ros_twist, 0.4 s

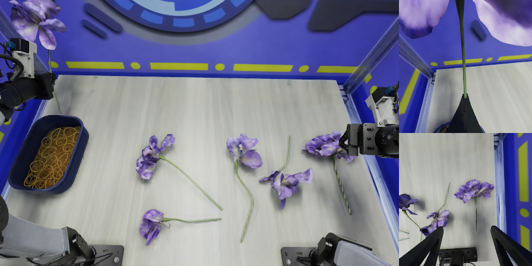R 245 -375 206, 38 -2 -93, -7 -100 -1, 82. L 454 434 204, 85 -13 -50, -12 -99 4, 0. Camera -11 5 702, 50 1 -87, 1 -100 0

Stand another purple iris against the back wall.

right_twist: {linear: {x: -0.039, y: -0.031, z: -0.104}, angular: {x: -0.02, y: 0.08, z: -0.10}}
right_gripper: {position: 0.065}
left_twist: {linear: {x: 0.077, y: 0.051, z: -0.023}, angular: {x: -0.05, y: -0.34, z: -0.05}}
left_gripper: {position: 0.000}
